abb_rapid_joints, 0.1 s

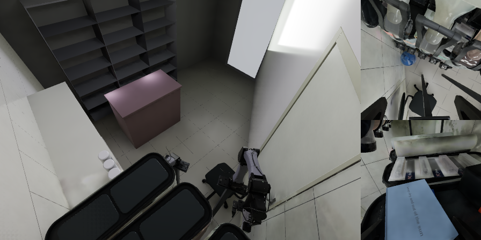R joints -13 150 34 81 -63 -31, 343 -152 135, 57 78 -26, 80 -60 -4, 91. L joints 13 78 98 -84 7 11, 278 273 514, 44 -2 -90, -1 -100 1, 92. Camera 554 42 1526, -59 -25 -77, -39 92 0
T_ROB_R: MoveAbsJ [-12.9,149.8,34.0,80.5,-63.2,-30.6], vmax, fine, tool0;
T_ROB_R: g_MoveTo 91.0;
T_ROB_L: MoveAbsJ [12.5,77.6,97.8,-84.0,7.2,11.3], vmax, fine, tool0;
T_ROB_L: g_MoveTo 92.0;

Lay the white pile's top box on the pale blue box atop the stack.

T_ROB_R: MoveAbsJ [-13.0,149.6,34.2,80.9,-64.0,-30.5], vmax, fine, tool0;
T_ROB_R: g_MoveTo 92.0;
